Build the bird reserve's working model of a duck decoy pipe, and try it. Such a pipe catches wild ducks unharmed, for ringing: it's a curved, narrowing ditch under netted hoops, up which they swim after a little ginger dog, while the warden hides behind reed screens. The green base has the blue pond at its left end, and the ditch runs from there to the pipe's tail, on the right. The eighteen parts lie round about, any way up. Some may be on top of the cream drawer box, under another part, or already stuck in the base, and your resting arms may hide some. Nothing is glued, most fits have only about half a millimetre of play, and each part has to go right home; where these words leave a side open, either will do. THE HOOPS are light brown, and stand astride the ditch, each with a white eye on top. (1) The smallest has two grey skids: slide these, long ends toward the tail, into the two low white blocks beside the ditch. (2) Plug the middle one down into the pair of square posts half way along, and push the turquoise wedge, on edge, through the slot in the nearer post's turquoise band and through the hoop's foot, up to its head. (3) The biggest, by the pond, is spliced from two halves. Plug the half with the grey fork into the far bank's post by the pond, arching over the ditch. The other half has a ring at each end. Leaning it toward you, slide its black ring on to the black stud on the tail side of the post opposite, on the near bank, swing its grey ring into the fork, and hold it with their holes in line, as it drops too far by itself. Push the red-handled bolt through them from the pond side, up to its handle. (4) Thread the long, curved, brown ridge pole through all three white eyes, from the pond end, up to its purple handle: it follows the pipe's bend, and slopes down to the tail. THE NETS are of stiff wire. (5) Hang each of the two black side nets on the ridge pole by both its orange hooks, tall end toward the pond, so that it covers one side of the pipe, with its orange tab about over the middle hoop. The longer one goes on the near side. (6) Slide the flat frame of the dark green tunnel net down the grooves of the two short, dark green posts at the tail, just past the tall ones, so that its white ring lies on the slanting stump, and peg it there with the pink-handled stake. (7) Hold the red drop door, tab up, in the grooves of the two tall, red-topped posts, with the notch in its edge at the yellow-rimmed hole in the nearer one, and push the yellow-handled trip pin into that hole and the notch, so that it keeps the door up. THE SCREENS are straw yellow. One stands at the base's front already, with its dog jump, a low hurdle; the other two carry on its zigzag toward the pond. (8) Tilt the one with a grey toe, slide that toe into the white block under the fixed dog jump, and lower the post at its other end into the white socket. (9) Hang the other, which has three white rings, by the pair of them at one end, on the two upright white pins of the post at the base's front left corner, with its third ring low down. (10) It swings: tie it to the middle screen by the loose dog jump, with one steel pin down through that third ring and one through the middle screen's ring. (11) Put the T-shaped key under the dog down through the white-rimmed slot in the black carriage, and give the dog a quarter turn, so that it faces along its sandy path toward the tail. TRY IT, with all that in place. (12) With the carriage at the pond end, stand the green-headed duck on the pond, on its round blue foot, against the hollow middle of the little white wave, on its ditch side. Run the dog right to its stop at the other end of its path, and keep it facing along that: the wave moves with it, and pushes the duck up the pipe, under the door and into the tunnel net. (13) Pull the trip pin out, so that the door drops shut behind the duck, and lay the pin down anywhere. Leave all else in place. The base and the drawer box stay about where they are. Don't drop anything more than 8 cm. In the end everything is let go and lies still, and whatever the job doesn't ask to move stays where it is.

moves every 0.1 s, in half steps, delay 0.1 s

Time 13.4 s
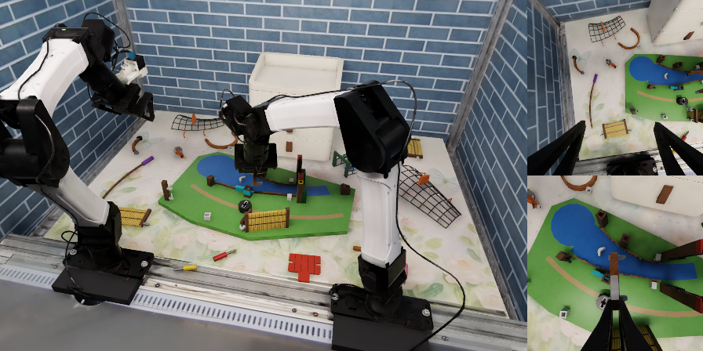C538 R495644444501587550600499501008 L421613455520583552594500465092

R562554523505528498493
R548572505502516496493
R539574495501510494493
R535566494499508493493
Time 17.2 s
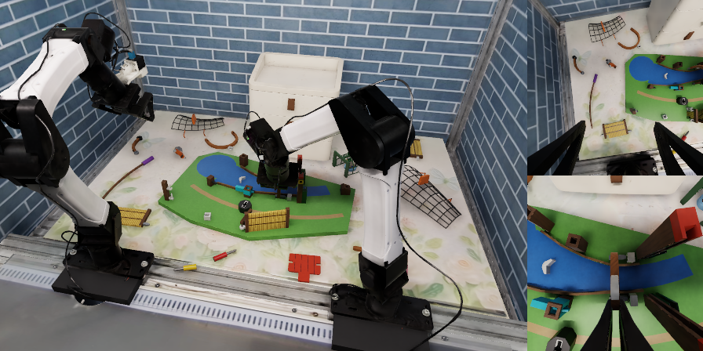C538 R507661446509586551599497488009 L421613455520583552594500465092

hold
hold
hold
R501500498
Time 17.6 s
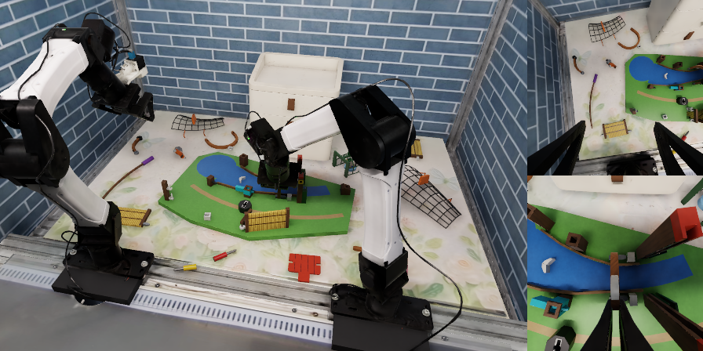C538 R507661446509586550599497488009 L421613455520583552594500465092

R503500497497498501493
R506500496
R508502497
R508502497499500497493
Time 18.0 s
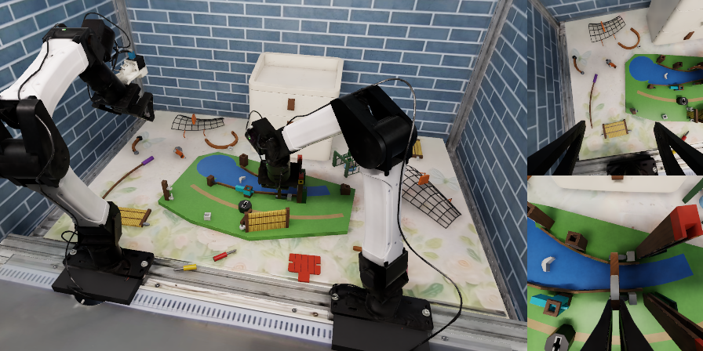C538 R508661445508587549599497489009 L421613455520583552594500465092

R507502499
R505502498
R505502498
R504502500
R504502500
R504502500
R504502500
R504502500
R504502500
R504502500
R504502500
R504502500
R504502500
R504502500
R503502499
hold
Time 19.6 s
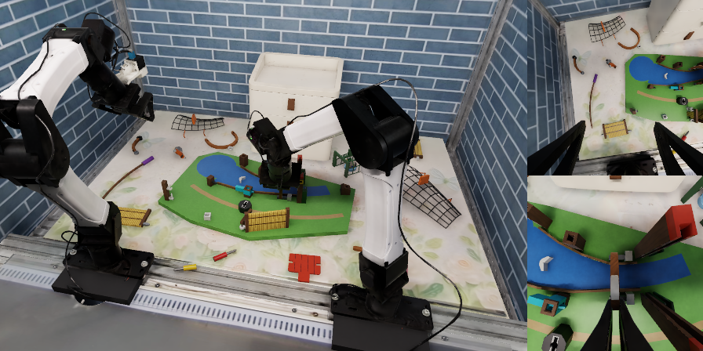C538 R509661445508587549599497489009 L421613455520583552594500465092

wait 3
R503502497
R507502499
R505502498
R505502498
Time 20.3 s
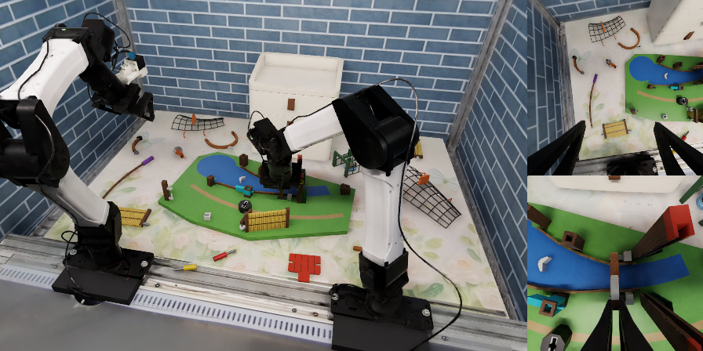C538 R509661445508586550599497489009 L421613455520583552594500465092

R505502498
R505502498
R505502498
R503502497
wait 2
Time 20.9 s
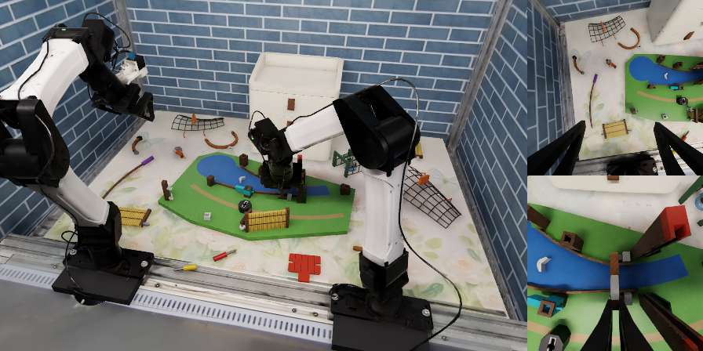C538 R509661445508586550599497489009 L421613455520583552594500465092

hold
R508502497
R512500497
R517502496
R517502496
R512502498
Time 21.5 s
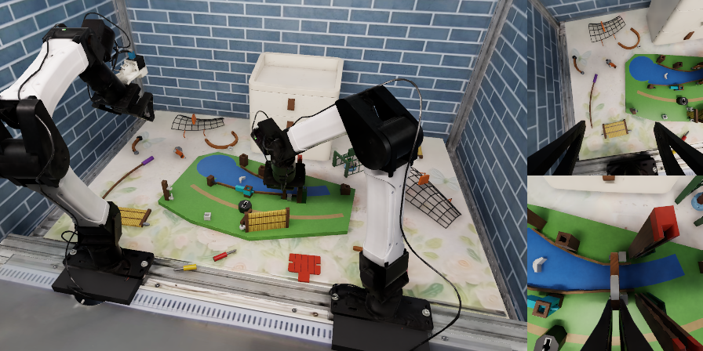C538 R512661445509586550599497489008 L421613455520583552594500465092

R503502497
hold
hold
hold
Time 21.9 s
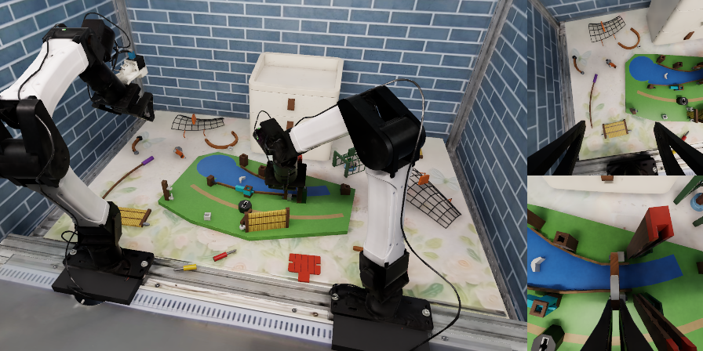C538 R512661445508586550599497489009 L421613455520583552594500465092

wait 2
R503502499499502497514 L498500521498490499460
R502500501501502498509 L498502540496478498460
R502492490499502497507 L501506568494470498460
R497480486500500500500 L505502589496464498474
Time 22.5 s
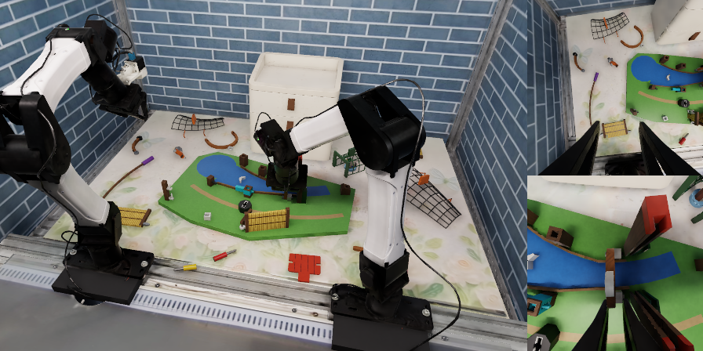C538 R513662443510587548599495489018 L421616459516585550596498472044

R499474478498500499500 L509496591499464497483
R496460474 L513500591501464498500
R497452472499502497500 L515504587502464501500
R496446474 L520510589500464500500
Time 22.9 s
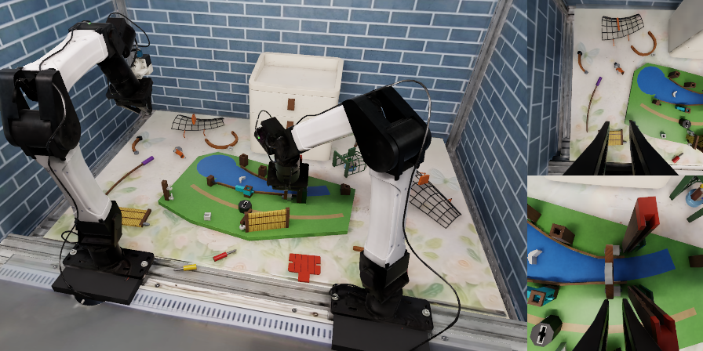C538 R514659439510588545599494490018 L423619473509587548599497486027

R492452488 L514504567503472499500
R490440498506502502500 L516508568504470500500
R485428504507498505500 L519514567504470502500
R483416504507498505500 L528518582504468502500
